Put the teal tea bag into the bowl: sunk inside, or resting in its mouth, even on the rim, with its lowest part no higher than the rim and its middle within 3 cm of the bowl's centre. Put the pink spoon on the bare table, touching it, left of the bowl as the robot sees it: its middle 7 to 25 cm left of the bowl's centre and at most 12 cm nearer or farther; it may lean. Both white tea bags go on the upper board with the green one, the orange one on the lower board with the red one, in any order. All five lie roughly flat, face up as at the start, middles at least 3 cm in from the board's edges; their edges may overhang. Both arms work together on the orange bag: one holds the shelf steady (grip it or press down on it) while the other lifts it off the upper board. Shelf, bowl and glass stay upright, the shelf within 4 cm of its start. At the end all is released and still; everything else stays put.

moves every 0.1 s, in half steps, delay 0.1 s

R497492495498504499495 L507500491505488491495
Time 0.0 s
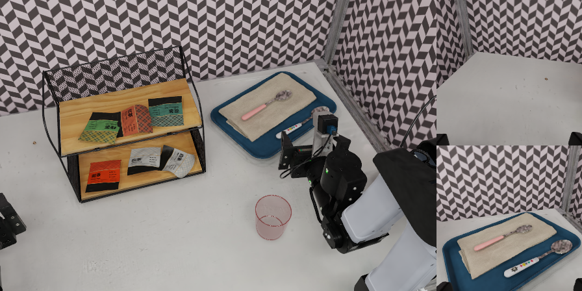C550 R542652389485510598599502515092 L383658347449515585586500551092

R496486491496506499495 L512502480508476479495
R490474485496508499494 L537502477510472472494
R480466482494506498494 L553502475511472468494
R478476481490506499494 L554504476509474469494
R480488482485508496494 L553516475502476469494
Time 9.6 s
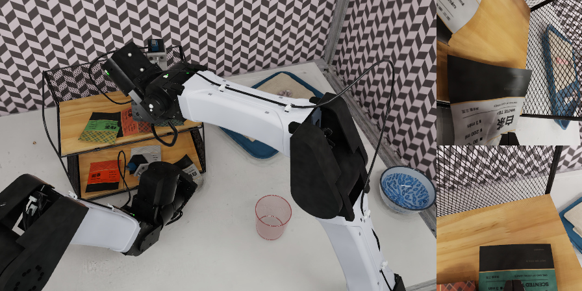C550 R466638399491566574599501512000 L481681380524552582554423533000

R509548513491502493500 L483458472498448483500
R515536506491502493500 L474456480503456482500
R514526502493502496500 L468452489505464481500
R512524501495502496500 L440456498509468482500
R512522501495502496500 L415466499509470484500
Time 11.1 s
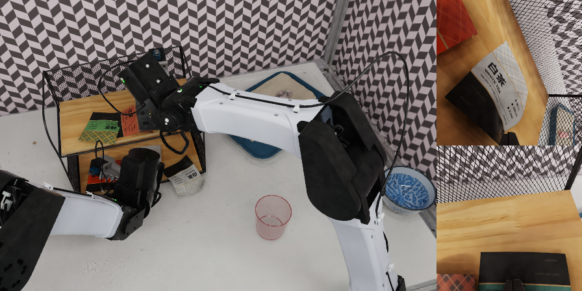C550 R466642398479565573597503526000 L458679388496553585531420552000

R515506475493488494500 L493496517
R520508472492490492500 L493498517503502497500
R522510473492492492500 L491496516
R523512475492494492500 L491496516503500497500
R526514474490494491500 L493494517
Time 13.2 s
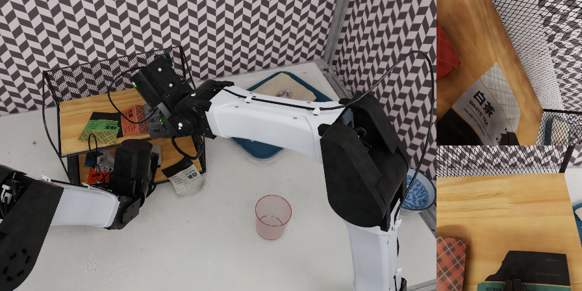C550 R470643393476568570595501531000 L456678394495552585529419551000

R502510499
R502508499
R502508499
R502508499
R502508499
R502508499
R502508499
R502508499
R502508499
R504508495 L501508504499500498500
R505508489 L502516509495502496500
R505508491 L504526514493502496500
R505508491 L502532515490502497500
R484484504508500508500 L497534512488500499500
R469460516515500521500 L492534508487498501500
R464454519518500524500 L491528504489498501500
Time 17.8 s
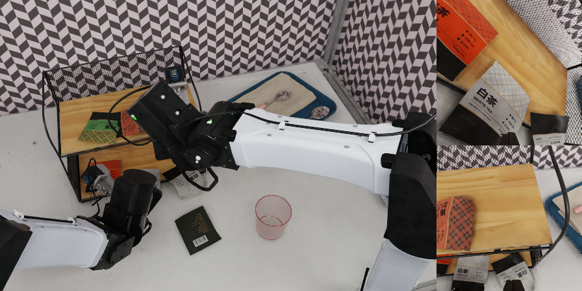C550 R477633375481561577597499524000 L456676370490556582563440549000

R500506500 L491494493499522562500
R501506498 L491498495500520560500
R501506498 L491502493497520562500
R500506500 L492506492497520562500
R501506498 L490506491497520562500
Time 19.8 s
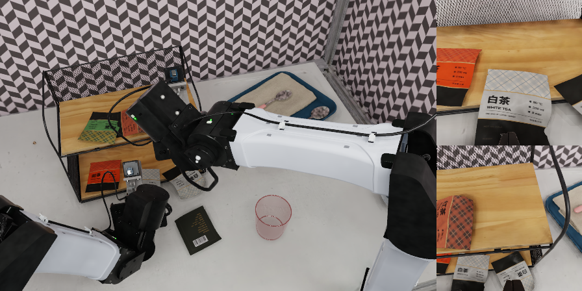C550 R477633374481561577597499524000 L454679367478547585597504523000

hold
hold
hold
R511510482496496499540 L505502505502504499540
R522518465492492500540 L509502511503508497540
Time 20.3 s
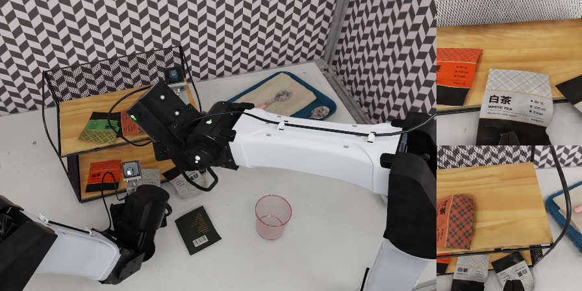C550 R477633374481561577597499525008 L454679367477547586597504523008

R542528445490490499540 L509506513503508497540
R554522432489488501540 L509506511503508497540
R556512426490488506540 L509506511501508496540
R538502446492492506525 L507504510501508496525
R538512446491492504509 L506504510501506496510
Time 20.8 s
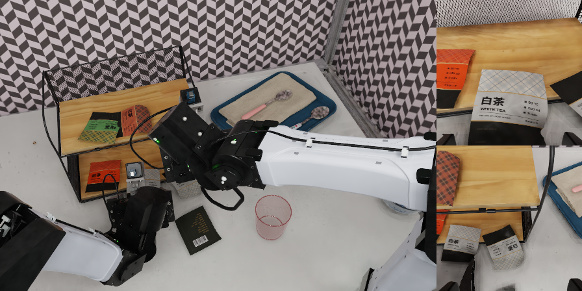C550 R486639365478567571595499530086 L455680368480545587598504521085

R541524443489490501500 L503506511501506496500
R553538428486488498500 L503508511501506498500
R543524441490490499500 L504506509499506498500
R517532445490486507500 L503508511501506496500
R499548444490482514500 L504508516501506496500
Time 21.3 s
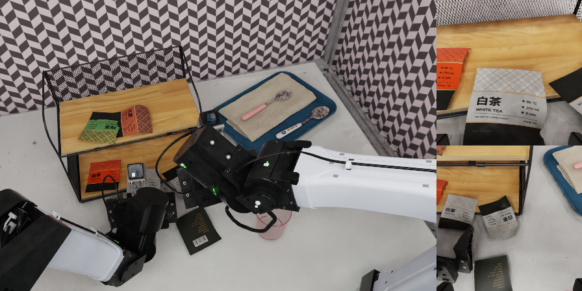C550 R493643355475571565593500536091 L456682369481545587598504519091

R493548450490484514500 L504508516501506496500
R473548461492484514500 L504508516501506496500
R453544475493486517500 L505506518502506494500
R444556476493484517500 L505506520504504495500
R454572477492486508500 L502512521501504496500
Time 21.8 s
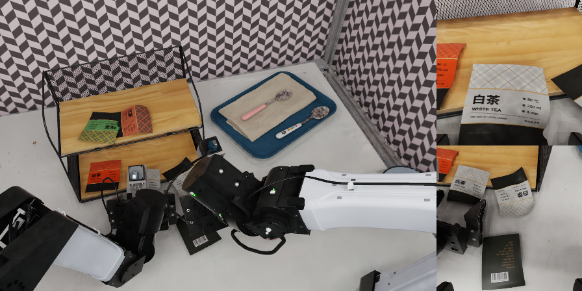C550 R491655347467575557589506544091 L455685370483546587598505517091

R466570480491488502500 L502510521
R473556484494490500500 L502506521501502496500
R479544486496490501500 L502510517
R485532487498492501500 L501510513
R495528488496494499500 L500510508
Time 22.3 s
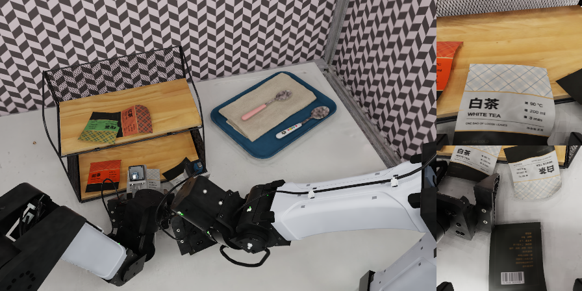C550 R487667345465579551587507548091 L455687372483545588598504517091

R499526489497494497500 L500510506
R505526489497496495500 L500510506494502498500
R510526488498496493500 L500510506494502500500
R511526489498496491500 L498510506494502500500
R511524489498496491500 L499510502494502500500
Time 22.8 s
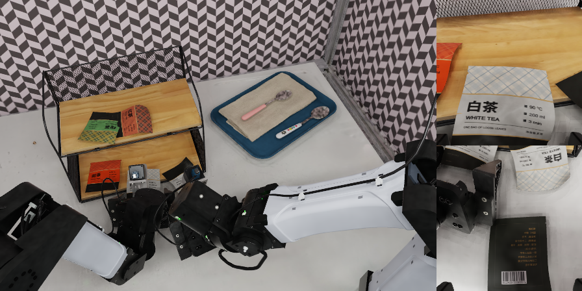C550 R486671344467581549587506549091 L455687373483545588598503517091

R511526489498496491500 L500510500
R511522489498496493500 L501510498
R511518491500496494500 L499510496
R509514490499496496500 L499510496
R509512490 L499508496
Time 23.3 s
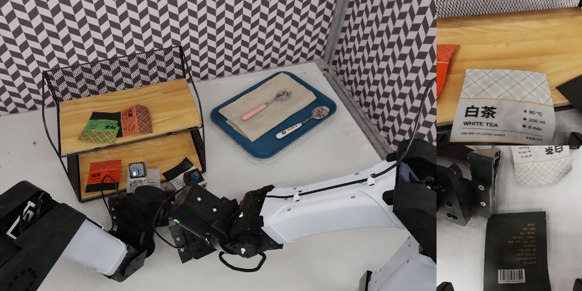C550 R487673344469582548587504549091 L455687373483546587599503517091

R508510492 L497508495
R508512492 L497508495
R506508493 L497508495
R502502494 L497508495
L497508495
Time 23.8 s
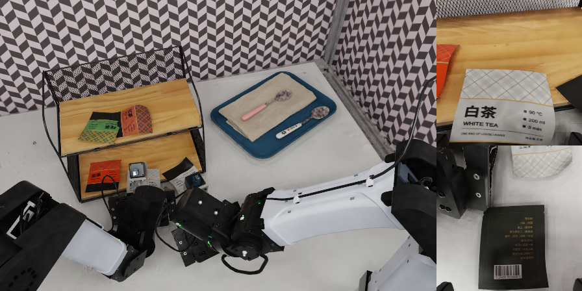C550 R488675343470583547586503550091 L455687373483546587599503517091

L497508495
L499506496
L499506496
L499506496
L499506496
L499506496
L499506496
L499506496
L499506498
L499506498
L499506496
L499504498498500499495
L499504498498500499495
L499506496498500499494
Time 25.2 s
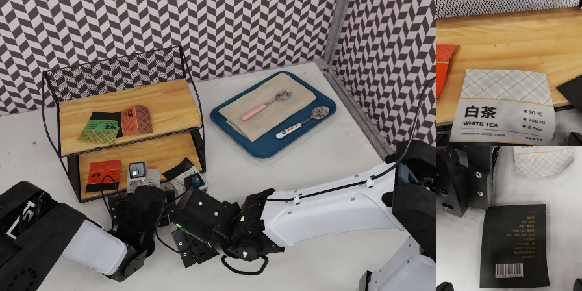C550 R488675342469583547586503551091 L455687373483546587598503517088

L499504498498500499494
L499504496498502499494
L501504496498502499494
L501504496498502499494
L501504496498502499494
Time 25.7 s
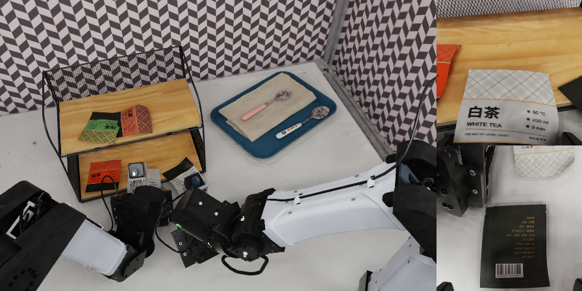C550 R488675342469583547586503551091 L455687373483545587598503517078

L501504496498502499494
L503504497498502499494
L503506497498502499494
L503504497498502499494
L505504497498502499495
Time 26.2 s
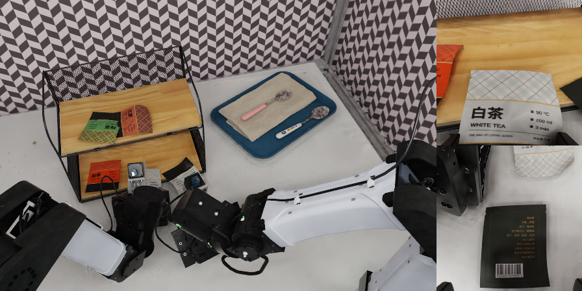C550 R488675342469583547586503551091 L454687373483545587598503518071

L505504497498502499495
L505504497498502499507
L505504497
L504488493
L503470488498500499500
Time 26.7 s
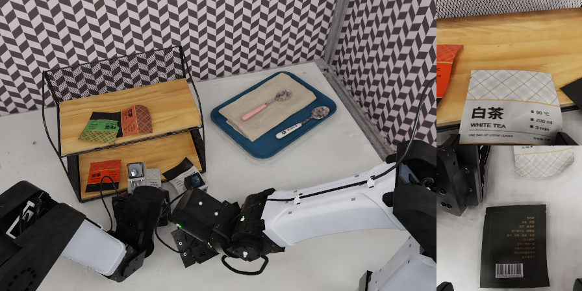C550 R488675342469583547586503551091 L454687373483545587598503518071

L503456482
L503442480502500501500
L507444491506500502500
L508450502511500499500
L506452514513498497500
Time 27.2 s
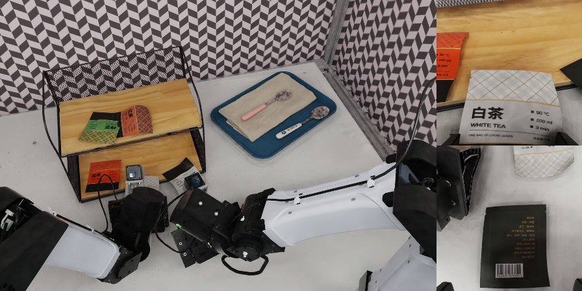C550 R488675342469583547586503551091 L454686368483552584599506516071

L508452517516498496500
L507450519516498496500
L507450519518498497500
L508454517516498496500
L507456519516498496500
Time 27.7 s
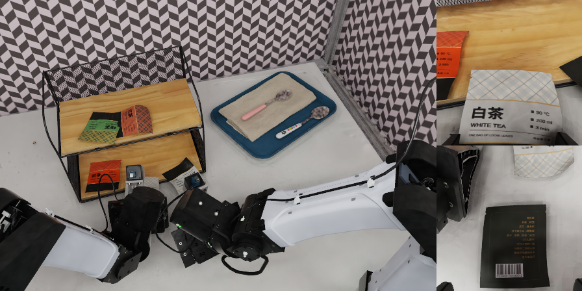C550 R488675342469583547586503551091 L454686367483553583599507515071

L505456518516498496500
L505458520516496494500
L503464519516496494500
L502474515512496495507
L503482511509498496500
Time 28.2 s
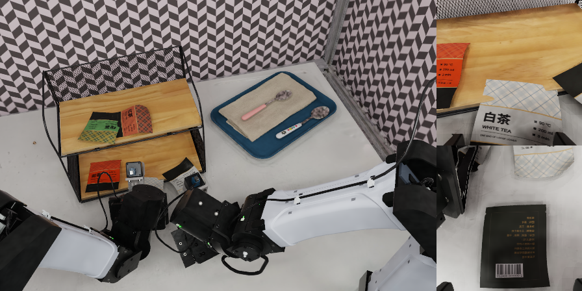C550 R488675342469583547586503551091 L454682368483549585599506516068

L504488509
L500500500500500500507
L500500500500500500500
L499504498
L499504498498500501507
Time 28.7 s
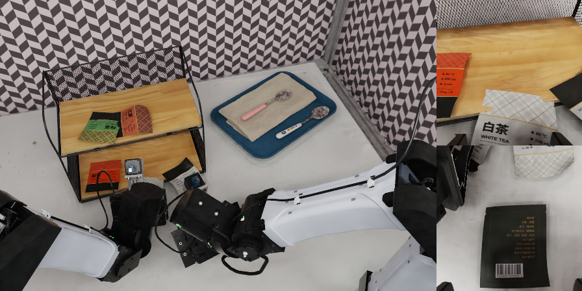C550 R488675342469583547586503551091 L455680370483547587598504517064

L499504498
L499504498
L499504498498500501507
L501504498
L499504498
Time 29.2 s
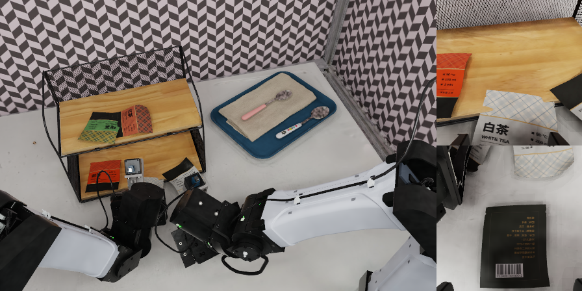C550 R488675342469583547586503551091 L455680370483546587598504517060

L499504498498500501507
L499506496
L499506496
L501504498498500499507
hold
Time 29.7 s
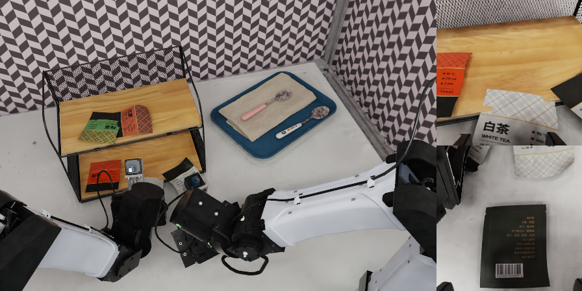C550 R488675342469583547586503551091 L455681370483547587598505517056

hold
L500500500501500498507
hold
hold
L500500500501500498507
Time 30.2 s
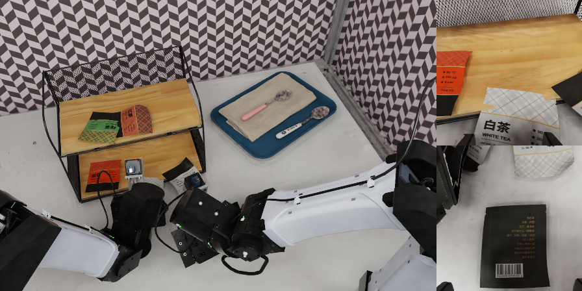C550 R488675342469583547586503551091 L454681369483547586598505517052

hold
hold
L500500500500502500507
hold
hold
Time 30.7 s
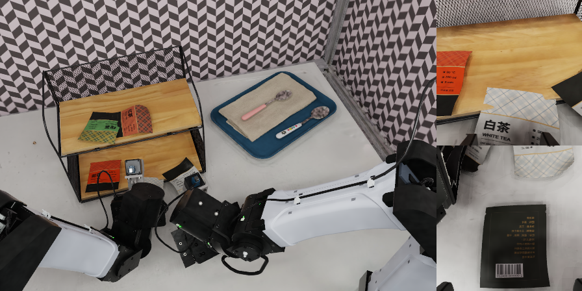C550 R488675342469583547586503551091 L454681369483547586598505517048

L502500499501502498507
hold
hold
L501502498500500500507
L499504498
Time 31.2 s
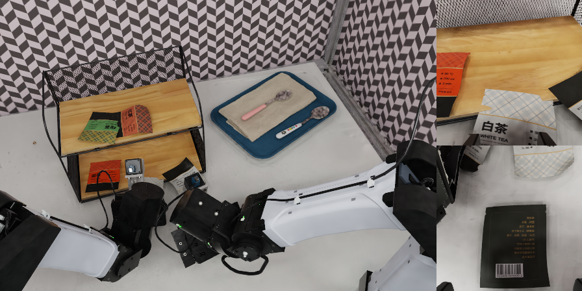C550 R488675342469583547586503551091 L455681370484547587599504516044

hold
L498502499499500502507
hold
hold
L500502500500500500507
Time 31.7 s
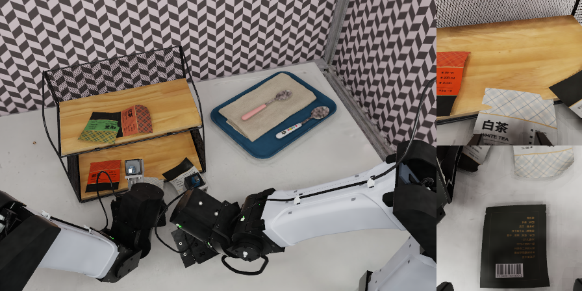C550 R488675342469583547586503551091 L455681369484547587599504516040

hold
hold
L498502499499500502507
hold
hold
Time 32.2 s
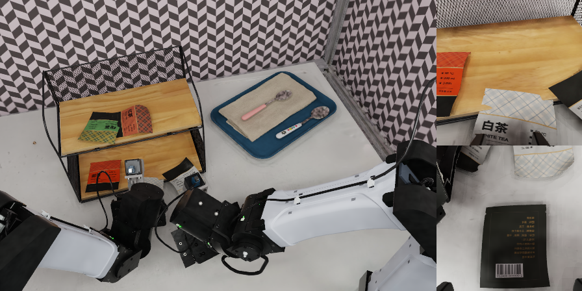C550 R488675342469583547586503551091 L455681369484547587599504516036

L498502499499500502507
hold
hold
L500502500500500500507
hold
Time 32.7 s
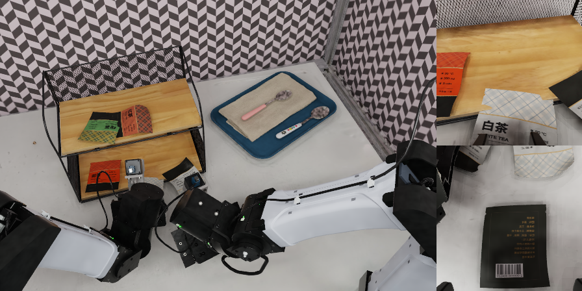C550 R488675342469583547586503551091 L455681369484547587599504516032

hold
L500502500500498500507
L501502498
hold
L498502499500498500507
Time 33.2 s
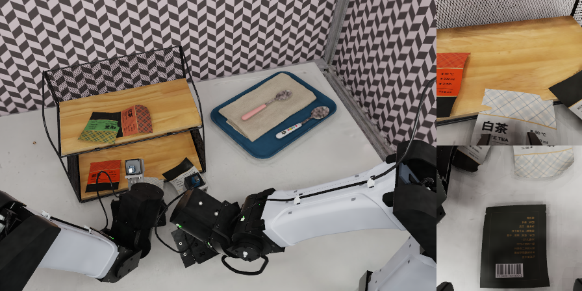C550 R488675342469583547586503551091 L455680369484547587599504516028

hold
hold
L498502499498500499507
hold
hold
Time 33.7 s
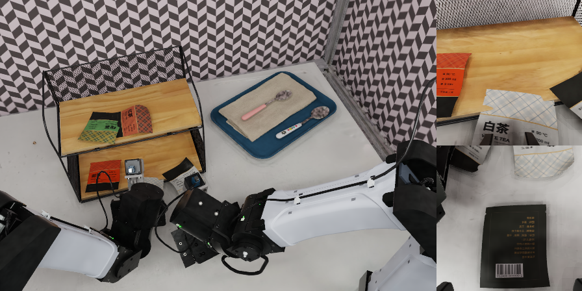C550 R488675342469583547586503551091 L455680370483547587599504517024

L500504500498500499507
hold
hold
L501502498498500499507
L502502499
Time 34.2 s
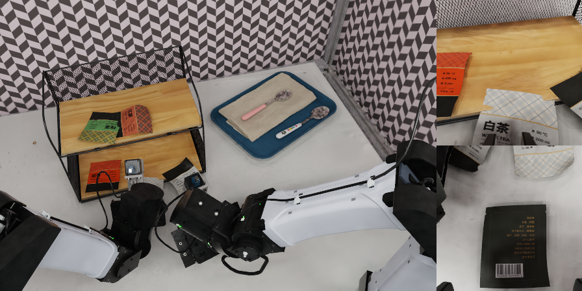C550 R488675342469583547586503551091 L455681369483547587598504517020

hold
L501498502500500500507
hold
L501498502
L503496503502500501507
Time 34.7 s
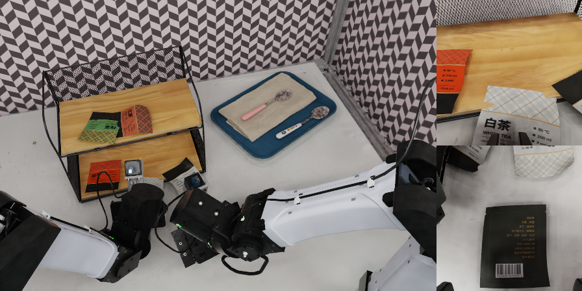C550 R488675342469583547586503551091 L454681369483548586598505517016

L501496502
L501496502
L501496502502500501507
L501496502
hold
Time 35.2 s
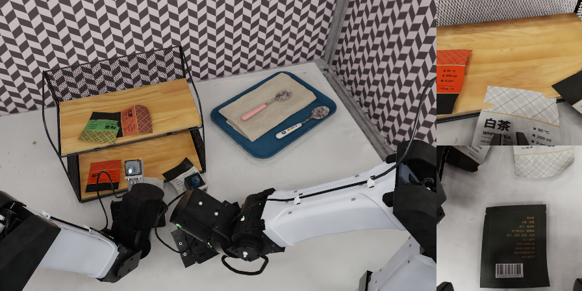C550 R488675342469583547586503551091 L454681369483548586598505517011

L501498502502500501507
hold
hold
L500500500500500500507
hold
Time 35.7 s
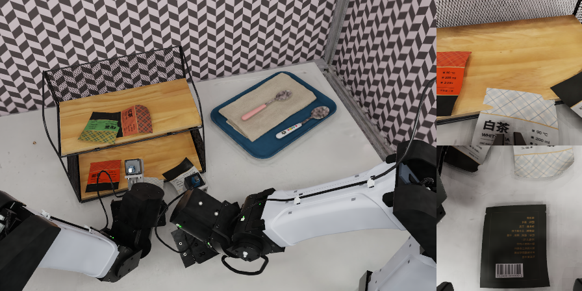C550 R488675342469583547586503551091 L455681369483547587598504517008

hold
L500502500500500500507
hold
hold
L500502500500500500507
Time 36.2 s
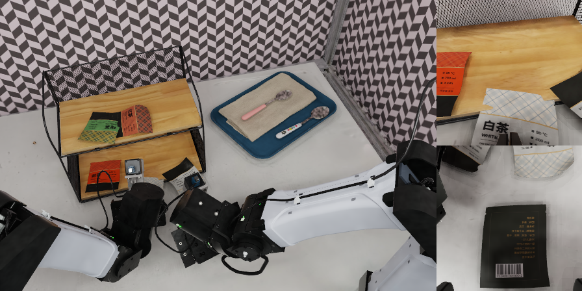C550 R488675342469583547586503551091 L455681369483547587598504517004

hold
hold
L498500499500500500507
hold
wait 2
L502502501500502500540
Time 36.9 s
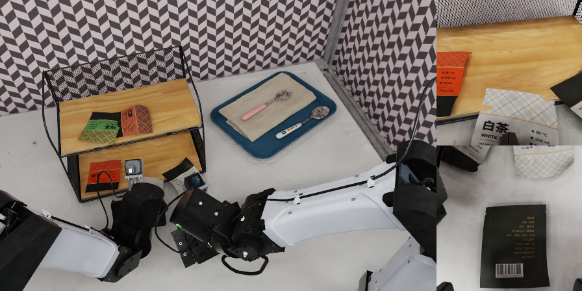C550 R488675342469583547586503551091 L455681370483547587598504517000

L503502503500504500540
L505506504500504500540
L505510504498504499540
L507510504498506499540
L509508507501506498525
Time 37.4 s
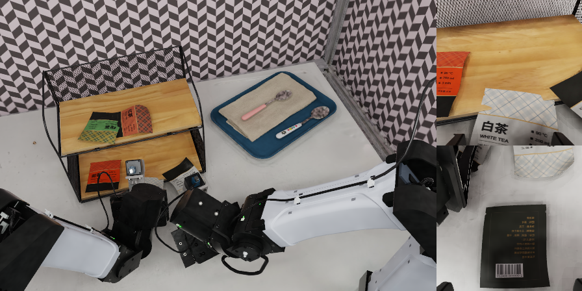C550 R488675342469583547586503551091 L455681370483547587599505517074

L512508510503506497510
L513510512503506497500
L511516513503506497500
L508516515503504497500
L507512512
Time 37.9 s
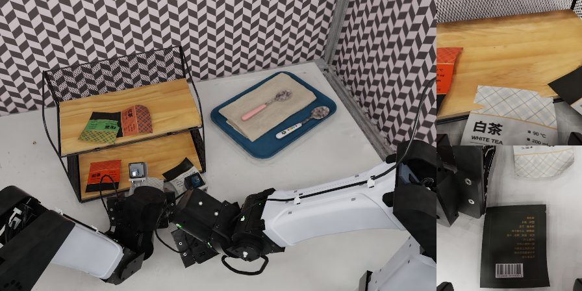C550 R488675342469583547586503551091 L456684371485546587599505515091

L504510509
L502510507499502498500
L500514506
L498518506496502499500
L497518503
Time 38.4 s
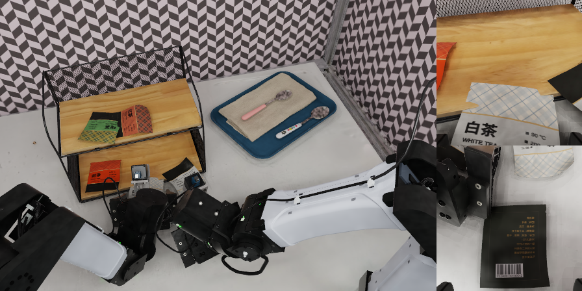C550 R488675342469583547586503551091 L456687371485546588599504515091

L498516501
L496516499494502500500
L496514499494502500500
L496514499494502500500
L496514499494502500500
L496514499494502500500
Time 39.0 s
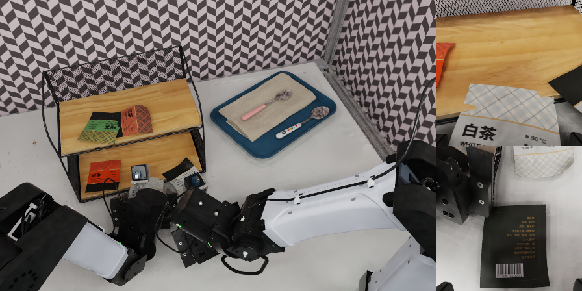C550 R488675342469583547586503551091 L457687372485545588599503515091

L497514497493502502500
L497514495493502502500
L497514495493502502500
L498514493493502502500
L498514493
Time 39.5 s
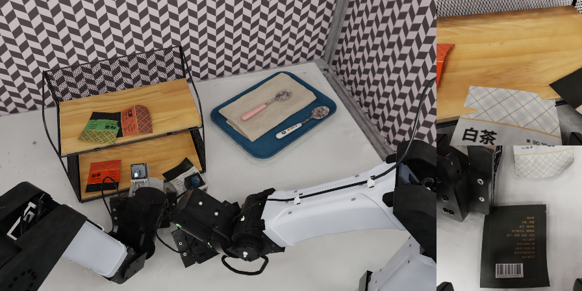C550 R488675342469583547586503551091 L456687373485546588599503515091

L498514493
L498512493
L498512493495500503495
L498512493495500503495
L498510493496500501495
L498510493498500501495
L498510493498500501495
